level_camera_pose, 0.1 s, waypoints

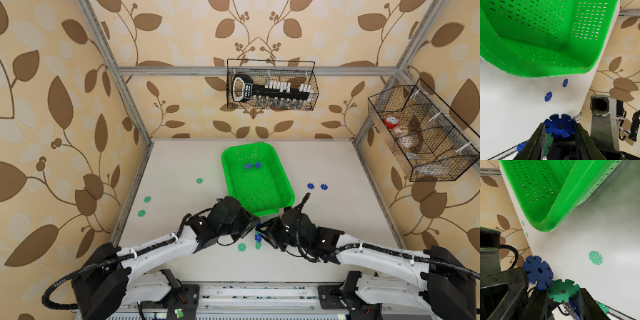R 71 755 296, -71 61 36, 50 79 -35, 31. L 52 742 324, 71 61 35, 51 -79 33, 31. Camera 882, 0 77 64, 100 0 0
R518689324429561536550579465031 L513685331571561535551421533031

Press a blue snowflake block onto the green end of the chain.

R518689324429560537549580466020 L514685330571560535551420533020
